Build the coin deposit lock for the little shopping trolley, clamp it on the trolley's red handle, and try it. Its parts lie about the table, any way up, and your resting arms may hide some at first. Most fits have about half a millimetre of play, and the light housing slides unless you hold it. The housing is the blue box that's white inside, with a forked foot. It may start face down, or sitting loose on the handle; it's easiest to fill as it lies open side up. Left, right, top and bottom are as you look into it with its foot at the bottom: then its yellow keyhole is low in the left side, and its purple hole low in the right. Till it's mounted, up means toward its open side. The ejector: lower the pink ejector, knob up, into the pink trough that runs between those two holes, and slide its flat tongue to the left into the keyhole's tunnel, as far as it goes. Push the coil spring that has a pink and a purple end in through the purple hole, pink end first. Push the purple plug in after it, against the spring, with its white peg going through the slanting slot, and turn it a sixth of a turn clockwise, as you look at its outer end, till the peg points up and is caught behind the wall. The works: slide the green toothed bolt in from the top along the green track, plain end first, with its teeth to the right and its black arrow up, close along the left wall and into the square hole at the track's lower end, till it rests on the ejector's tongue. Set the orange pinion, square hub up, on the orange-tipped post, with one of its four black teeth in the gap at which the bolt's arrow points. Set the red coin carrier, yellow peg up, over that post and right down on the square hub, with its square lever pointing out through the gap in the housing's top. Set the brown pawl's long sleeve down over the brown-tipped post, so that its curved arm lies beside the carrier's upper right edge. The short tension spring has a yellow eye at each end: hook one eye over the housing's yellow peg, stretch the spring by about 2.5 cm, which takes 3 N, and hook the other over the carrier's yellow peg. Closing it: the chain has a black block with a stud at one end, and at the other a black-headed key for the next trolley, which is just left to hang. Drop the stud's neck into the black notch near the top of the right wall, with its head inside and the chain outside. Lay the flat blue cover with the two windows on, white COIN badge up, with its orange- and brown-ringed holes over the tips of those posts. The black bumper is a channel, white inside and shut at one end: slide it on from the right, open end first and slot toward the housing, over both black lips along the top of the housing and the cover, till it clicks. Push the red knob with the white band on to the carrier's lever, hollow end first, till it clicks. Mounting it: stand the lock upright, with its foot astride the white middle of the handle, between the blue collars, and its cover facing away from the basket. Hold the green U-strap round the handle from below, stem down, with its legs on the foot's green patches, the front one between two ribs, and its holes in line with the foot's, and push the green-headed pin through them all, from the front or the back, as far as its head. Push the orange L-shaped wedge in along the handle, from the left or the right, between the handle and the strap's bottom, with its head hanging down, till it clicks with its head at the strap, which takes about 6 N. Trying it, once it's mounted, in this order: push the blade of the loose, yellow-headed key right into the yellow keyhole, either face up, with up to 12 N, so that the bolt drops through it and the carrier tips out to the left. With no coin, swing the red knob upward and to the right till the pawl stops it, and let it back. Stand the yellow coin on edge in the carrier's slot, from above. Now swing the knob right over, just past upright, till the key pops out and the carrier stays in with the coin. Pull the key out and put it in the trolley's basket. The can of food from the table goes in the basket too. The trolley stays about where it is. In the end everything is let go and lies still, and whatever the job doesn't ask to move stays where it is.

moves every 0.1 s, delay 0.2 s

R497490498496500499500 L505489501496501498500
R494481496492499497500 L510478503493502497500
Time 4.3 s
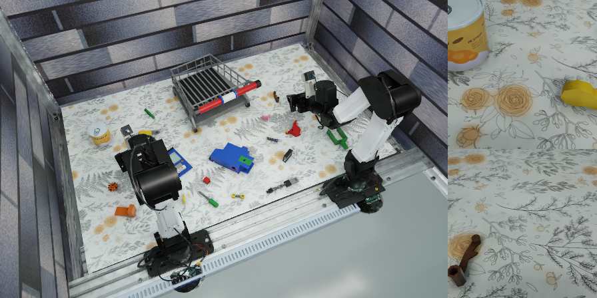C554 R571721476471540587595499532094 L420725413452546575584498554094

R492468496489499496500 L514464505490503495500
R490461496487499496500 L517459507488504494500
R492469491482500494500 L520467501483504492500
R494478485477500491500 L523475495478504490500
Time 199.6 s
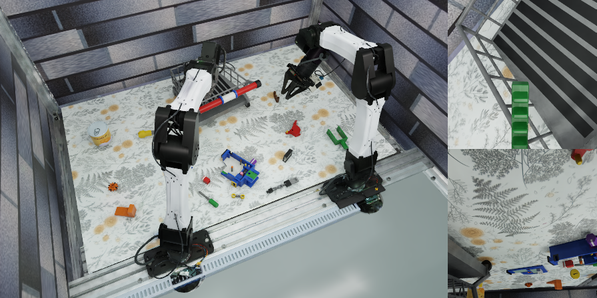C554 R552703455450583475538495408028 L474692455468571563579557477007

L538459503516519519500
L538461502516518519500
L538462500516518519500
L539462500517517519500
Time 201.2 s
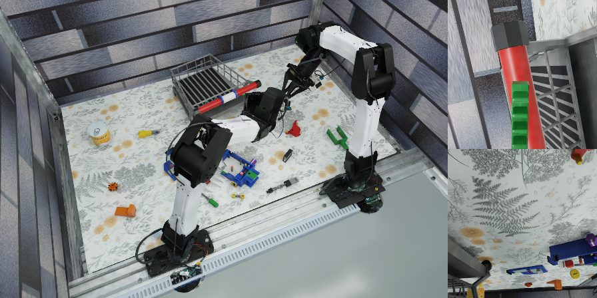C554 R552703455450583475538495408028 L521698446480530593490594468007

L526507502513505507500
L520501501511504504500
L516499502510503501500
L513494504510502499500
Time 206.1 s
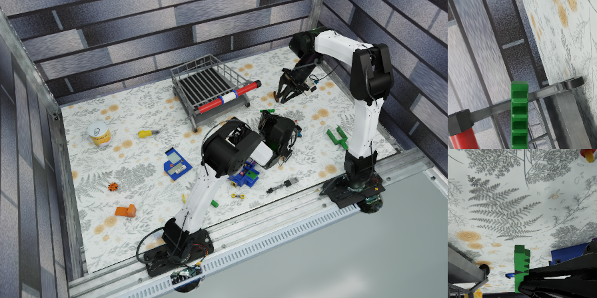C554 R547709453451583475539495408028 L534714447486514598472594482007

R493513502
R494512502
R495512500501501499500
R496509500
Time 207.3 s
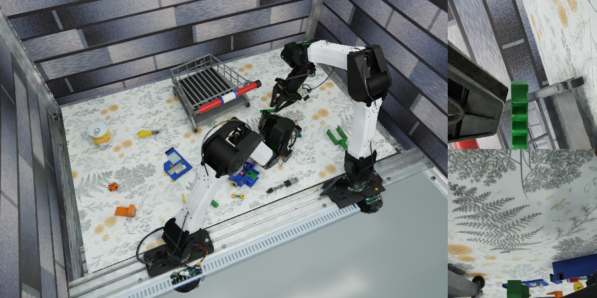C554 R543715450451583474539495408028 L534714447486514598472594482007

R501506501
R501506501
R501504501
R501503502
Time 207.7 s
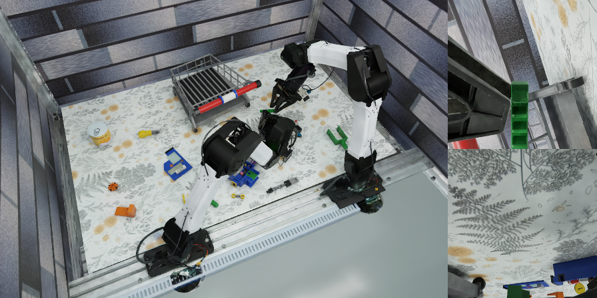C554 R543716450451583475539495408028 L534714447486514598472594482007

R501503501
R501502501
hold
hold
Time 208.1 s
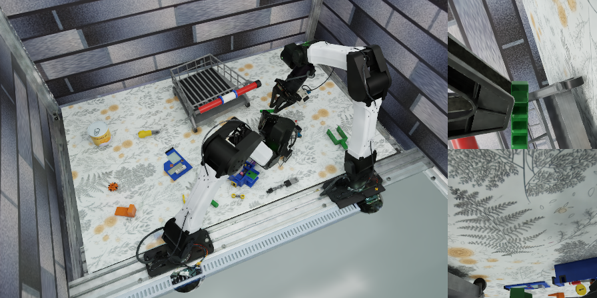C554 R543717450451583475539495408028 L534714446486514598472594482007

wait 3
R499500500
R497501501500499500500
R497501501
R498500501
R498497502
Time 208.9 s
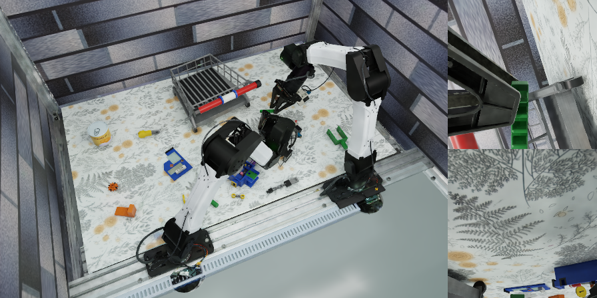C554 R543718450452584474539494408028 L534714446486514598472594482007

R498496502
R498496502
R498496502
R498496502
R499497501
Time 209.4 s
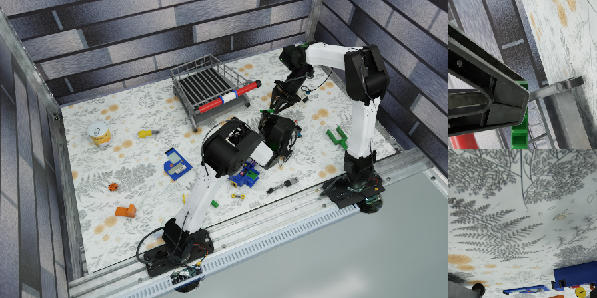C554 R543718450452584474539494408028 L534714446486514598472594482007

hold
hold
hold
R500499499500499500481
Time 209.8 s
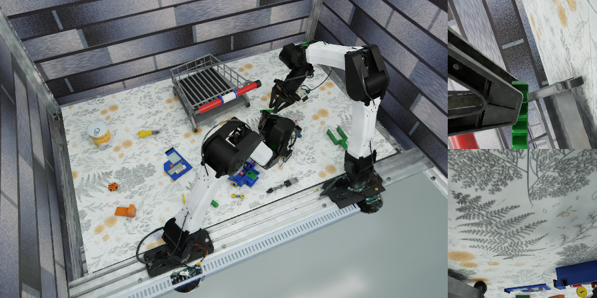C554 R542717451452584474539494408028 L534714446486514598472594482007

R500499499500499500481
R500500500500500500490
R499500502
hold
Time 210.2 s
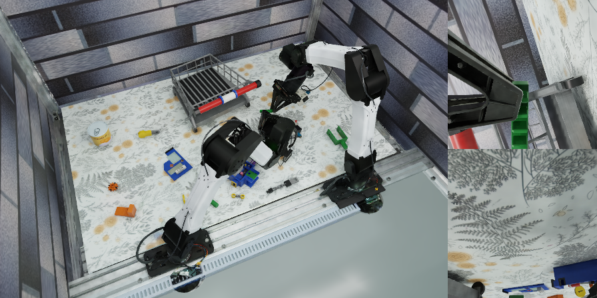C554 R542717450452584474539493408012 L534714447486514598472594482007

hold
R499500502501500501505
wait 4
L500500500500500501509
L500500500500500500509
L500500500500500500506
R501500498
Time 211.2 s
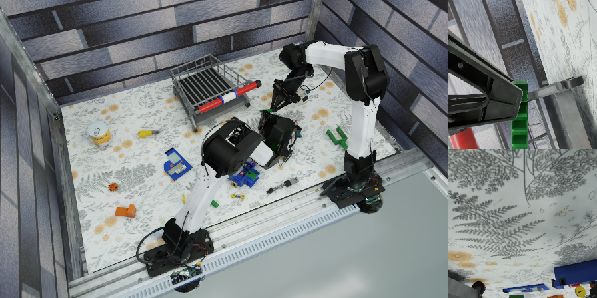C554 R542717451451584475539496408012 L534714447486514598472594482015

R502500497
R502500497
R502500497
R501500497
R501500497
R501500497
R501500498
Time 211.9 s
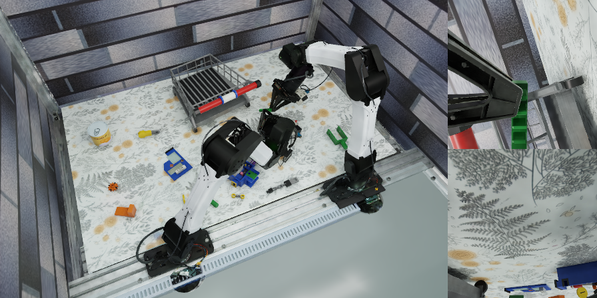C554 R542717451451584475539495408012 L534714447486514598472594482015

hold
hold
hold
hold
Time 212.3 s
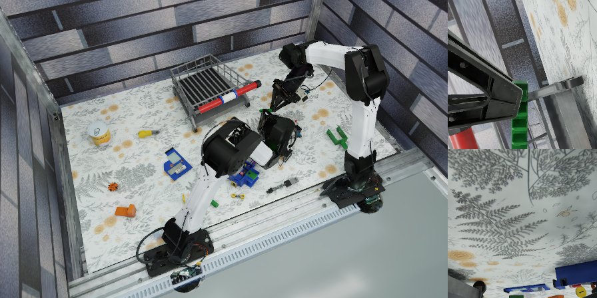C554 R542717451452584474539495408012 L534714447486514598472594482015

L502498485500500500540
L505496471500500500540
L505494468500500500531
L509484471497503501510
L508480476491505503506
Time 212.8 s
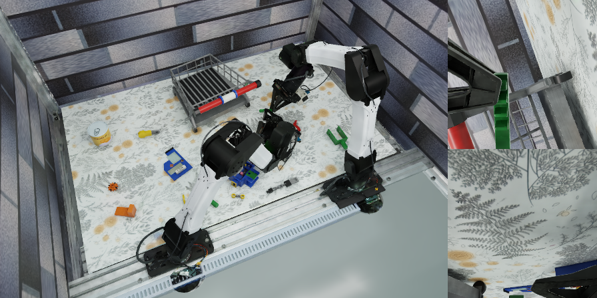C554 R542717451452584474539495408012 L535716440487516598469593481059

L506484477485507506500
L506492477481509508500
L507505474477511510500
L507513473475511512500
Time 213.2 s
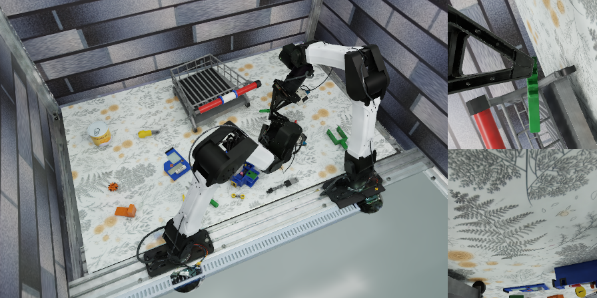C554 R542717451452584474539494408012 L537707434492523597465591475065

L506513471474510511500
L504509469473509510500
L501507466473508510500
L498507464472507510500
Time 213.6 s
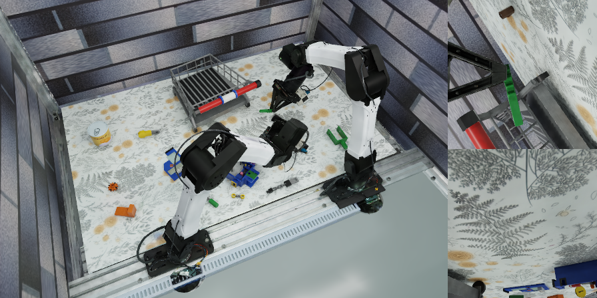C554 R542717451452584474539494408012 L539710426498545589453579460065

L494508460472506510500
L491509458471505511500
L487507455471503511500
L485505454471502511500
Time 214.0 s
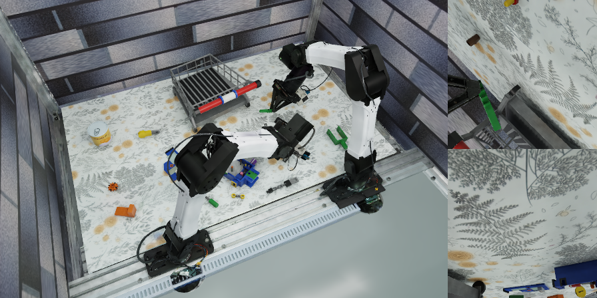C554 R542717451452584474539494408012 L539710418499565576444563446065

L482503452471501511500
L479503450471500512500
L477502449471499513500
L475502447471498514500
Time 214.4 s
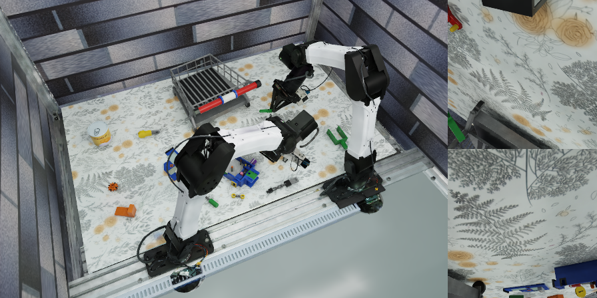C554 R542717451452584474539494408012 L536710407494581558439543434065

L474503448472497514500
L474507452474496515500
L476509458477496514500
L479514468482497512500
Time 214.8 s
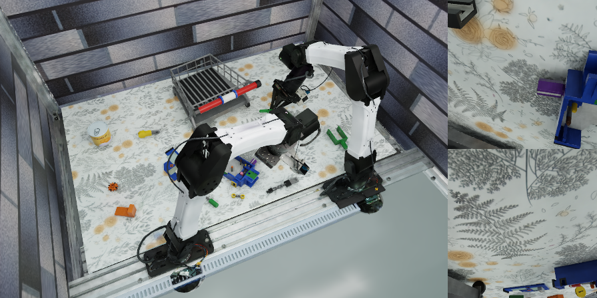C554 R542717451452584474539494408012 L532708395488591539437523426065

L482517476486498510500
L485518483489498508500
L486519485491498508500
L486519487491498508500
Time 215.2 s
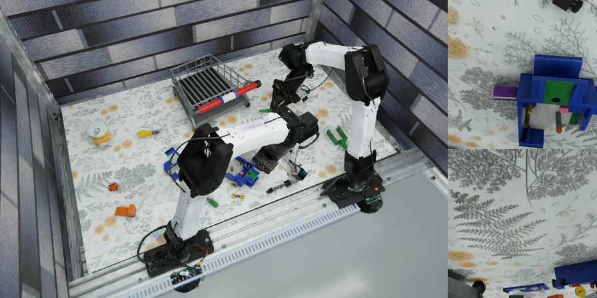C554 R542717451452584474539494408012 L529710390482594529438512423065

L487518489492499508500
L487518490492499507500
L488518490492499507500
L490516491493499506500
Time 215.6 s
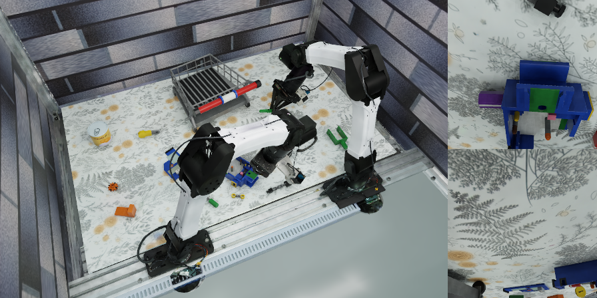C554 R542717451452584474539494408012 L527713388480594526438508422065

L492513493494499506500
L492511494495499505500
L492510494495499505500
L492509494495499505500
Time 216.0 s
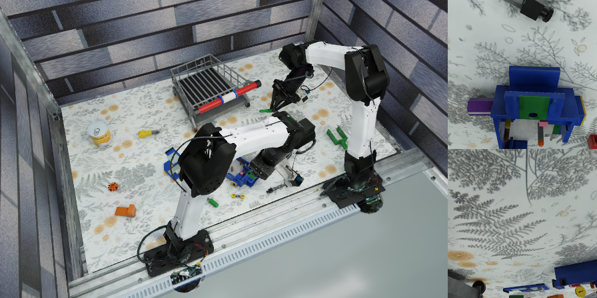C554 R542717451452584474539494408012 L527714387479595524438506422065

L492508495495499505500
L492507495496499505500
L493505496497500504500
L495501496498500503500
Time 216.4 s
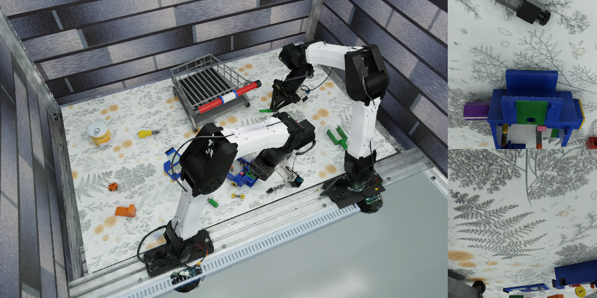C554 R542717451452584474539494408012 L526716387477595522438503421065

L496500497
L498500498
hold
hold
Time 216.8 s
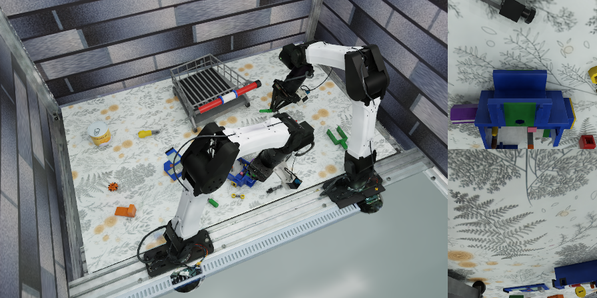C554 R542717451452584474539494408012 L525717386474595520438500421065

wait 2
L501512506502500499500
L501521510504500498500
L501522511504500498500
L502521512504500498500
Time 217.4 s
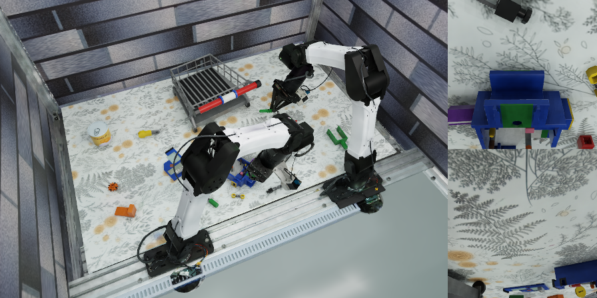C554 R542717451452584474539494408012 L524719385473594519439499421065

L503516512504501497500
L501516511504501498500
L500514510504501499500
L501511510503501499500
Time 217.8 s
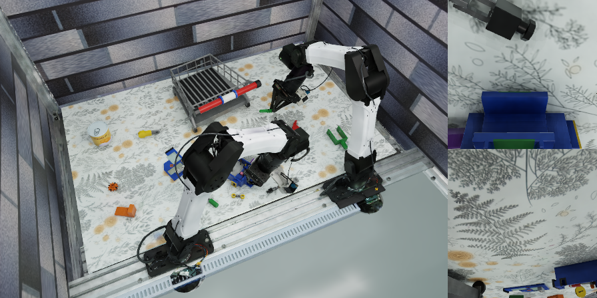C554 R542717451452584474539494408012 L523726386473594519440499420065

L500508509503501499500
L498507508502502500500
L497508506
L497508506
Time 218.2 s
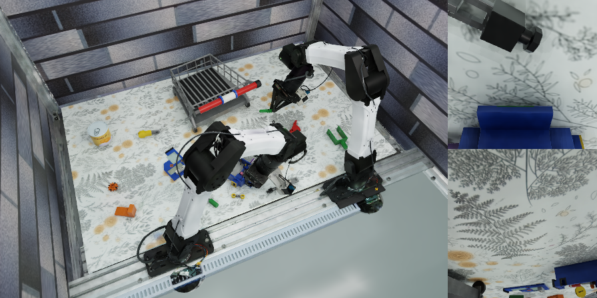C554 R542717451452584474539494408012 L522729387473594519440499420065

L499506506502501500500
L501503506
L502500507
L502499506
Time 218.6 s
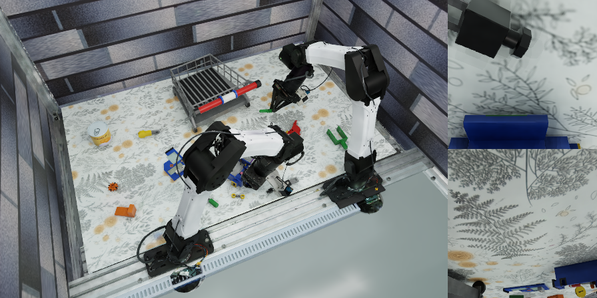C554 R542717451452584474539494408012 L520731387472594518440498420065

L502499506
L502499506
L501499506
L501499504
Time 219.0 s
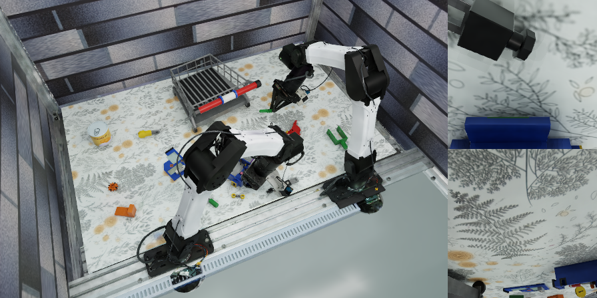C554 R542717451452584474539494408012 L521731387473594519440499420065

L500499503
hold
hold
hold
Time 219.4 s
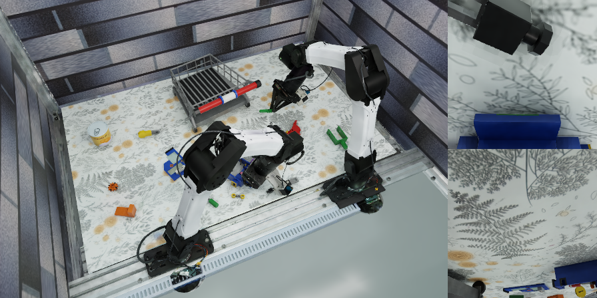C554 R542717451452584474539494408012 L521731389473594521440500420065

hold
L500500499500500500474
L500500499500500500474
L500500499500500500486
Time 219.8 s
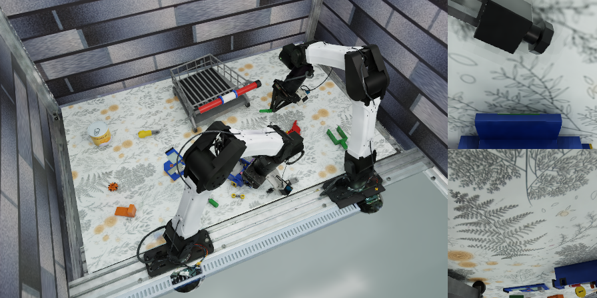C554 R542717451452584474539494408012 L521731389473594521439500421053

L500500499500500500492
L500500499500500500492
L500500499500500500492
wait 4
R493493489503492499500 L500486500
R485486479505484498500 L500472500500501499490
R480482470508478498500 L503465502504504495490
R479479468510475498500 L509460506509508489490
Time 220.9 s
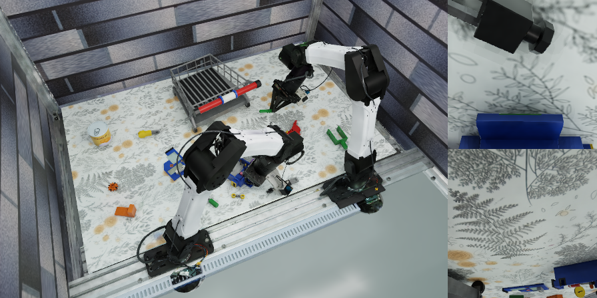C554 R541717448453584472544495410012 L520731388472594520439499421048

R484482471511476498500 L519464495509511486490
R487486474510477497500 L526473483506513485490
R492490481509482497500 L528484480503512489490
R493492482508483497500 L529491474499511492490
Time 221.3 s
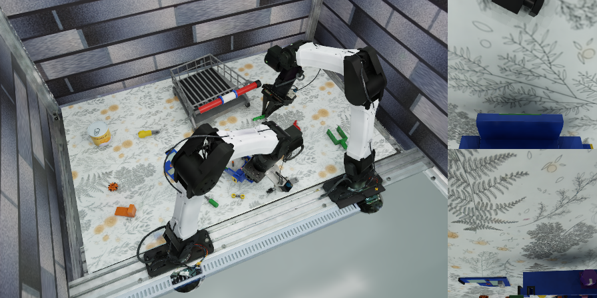C554 R532712437461586468565502424012 L523722387483595528434510425048

R493492482508483497500 L528492471498510494490
R492491482509483498500 L526492468497509495490
R489489478510480499500 L519493463498510501490
R488490474510477499500 L510494460498510507490
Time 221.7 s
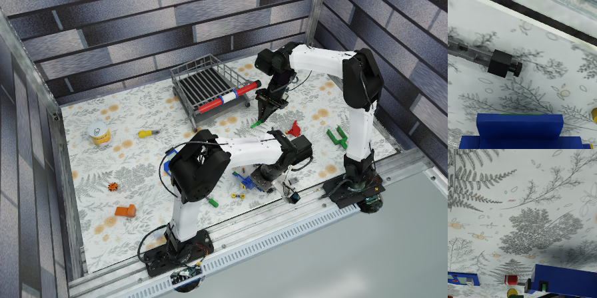C554 R529711430468589466577504437012 L531722377490596526425511435048

R486489472511475499500 L498495466501509513490
R486489470512474499500 L490496475503507518490
R487491470511474499500 L482496487506505521490
R489493471511474499500 L478494494508505522490
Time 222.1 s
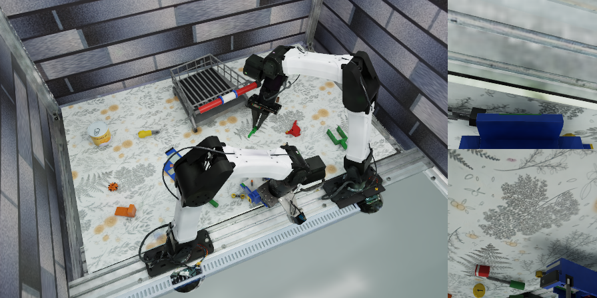C554 R523708419476591467590509458012 L533723364484596525417501444048

R489495471511474499500 L482492499507503516490
R489497471511474499500 L489490503506501510490
R489499471511474499500 L495489505505500505490
R489501472511474499500 L498490505504500503490
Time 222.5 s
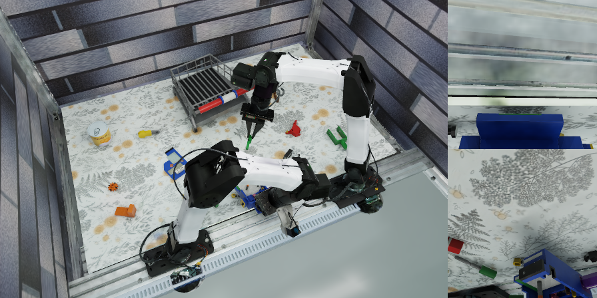C554 R519706407483593469598513485012 L528724361470591529415489448048

R489504472511474499500 L499491505504500502490
R489506472511474499500 L499491504503500502490
R490507472511473499500 L499493503503500502490
R489506472511473499500 L499496502
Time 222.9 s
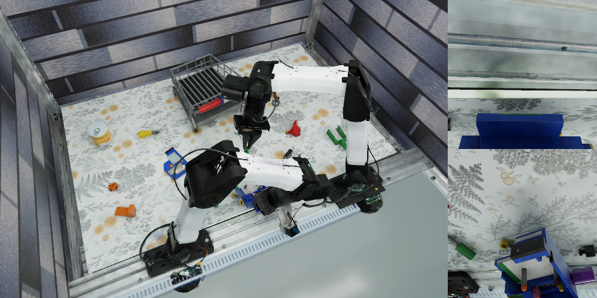C554 R515705395488595473598515513012 L528723362469590531416489447048

R490508475510475499500 L498498501
R491510479509478499500 L499500500
R494511484509482499500
R495509493507488499500
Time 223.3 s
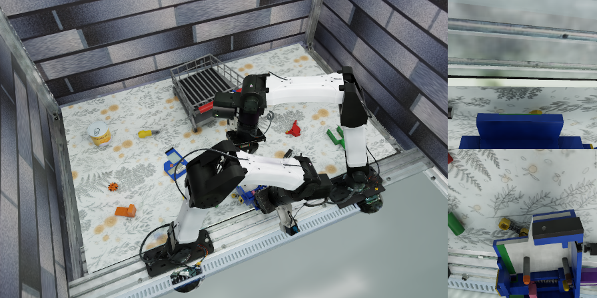C554 R512705384494597477591515539012 L527722363468589532416489447048

R494511499506492500500
R493514503505495500500
R493516504505496500500
R494519502504496499500
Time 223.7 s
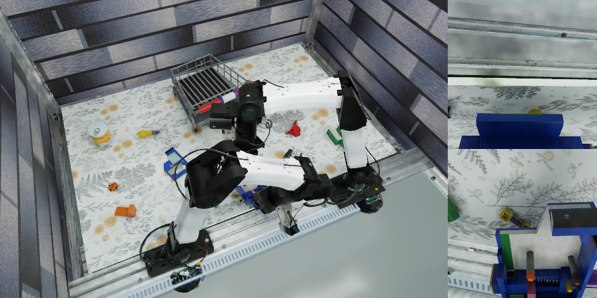C554 R512707381496598479587514548012 L527722363468589532416489447048

R495520502504496498500
R495520501504497498500
R495520501504497499500
R496518502504497499500
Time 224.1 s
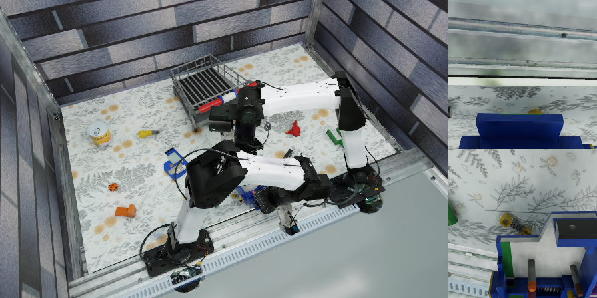C554 R511710381496598480586514550012 L527722363468589532416489447048

R496515502504497499500
R496511503504498499500
R497511503503498498500
R498511503503498498500
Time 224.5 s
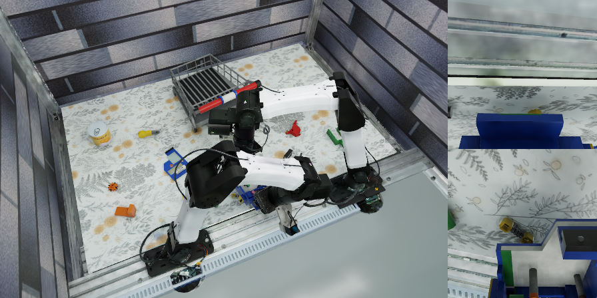C554 R511711380496598480585514551012 L527722363468589532416489447048

R498510503503499498500
R498508503503499499500
R498504502
R499501501
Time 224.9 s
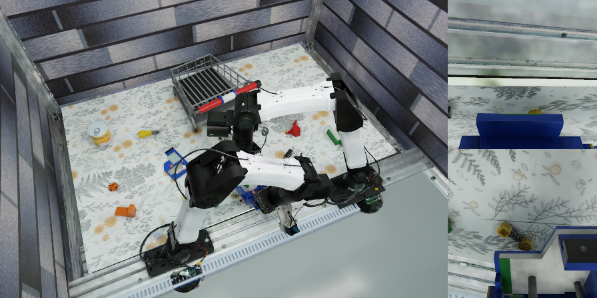C554 R510714381497598482585512552012 L527722363468589532416489447048

hold
hold
hold
R497505500
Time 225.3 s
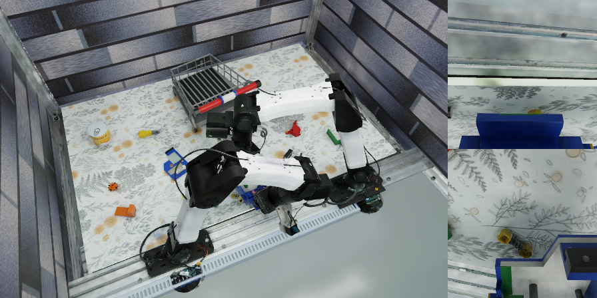C554 R510714381497599483584512552012 L527722363468589532416489447048

R494509500499500501500
R494513500
R494514500
R496510500
R497508499
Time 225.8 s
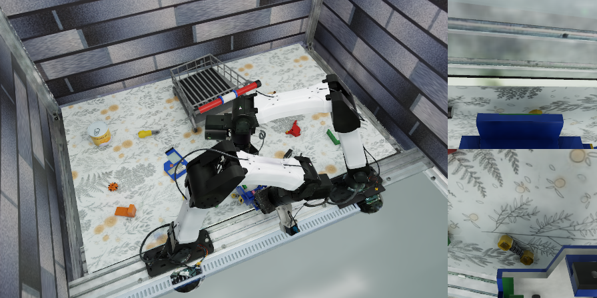C554 R508717381497599483584512553012 L527722363468589532416489447048

R498508499
R499509499
R498507496
R497505494499500499500
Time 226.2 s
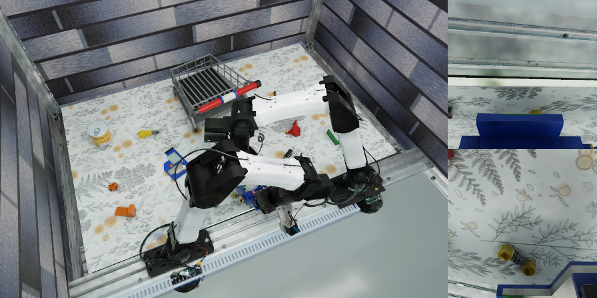C554 R508720381497599484584512553012 L527722363468589532416489447048

R497503492
R497501494
R496498496 L499499501
R496498498 L499498502
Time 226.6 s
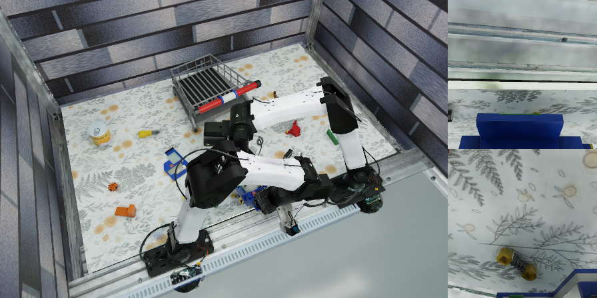C554 R508722380498599483584511554012 L528722362468589531416489447048

R496497498 L499498502
R496497498 L499498502
R496498498 L499498502
R496498499 L499498502
R497498499 L499498501
R498499499 L499498501
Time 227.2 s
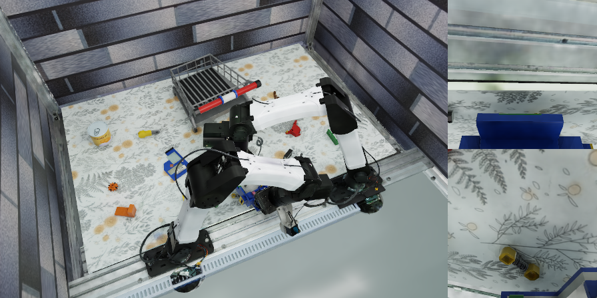C554 R507722379498599483584511553012 L528722362468589532416489447048

hold
hold
hold
R501501499499500500500
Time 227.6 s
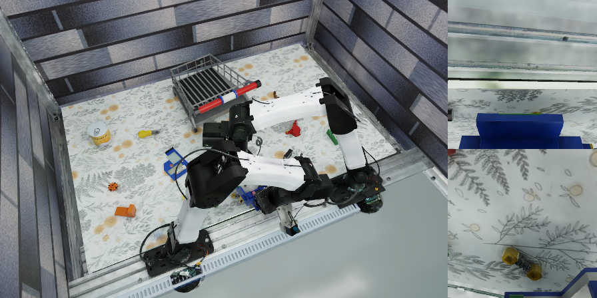C554 R507722379497599483584511553012 L527722362468589532416489447048

R502503498497500499500
R502503498
R503503498
R503502499
R503503499
R503502500
R503503500
R503502499
R502502498
R503502498
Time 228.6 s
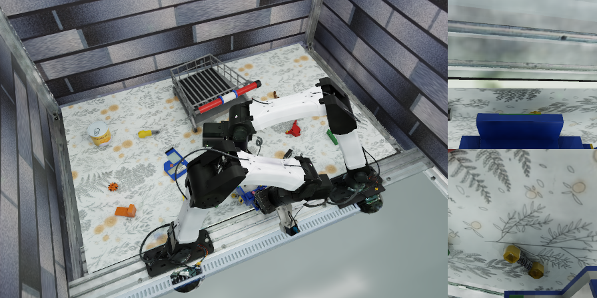C554 R507722379497598482584512553012 L527722362467589532416488447048

R502503499
R502502499
R502502500
R502502500
